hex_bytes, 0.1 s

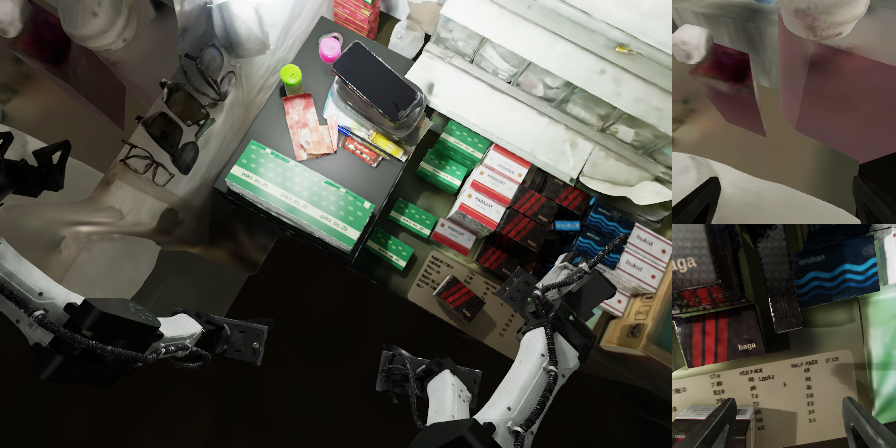R 376 860 28, 22 95 23, 76 -2 -64, 74. L -482 653 262, 15 55 82, 99 -2 -17, 94. Camera 951, 0 98 19, 100 0 0

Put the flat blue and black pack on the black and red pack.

88887C8298168247D9445800800800800800800000
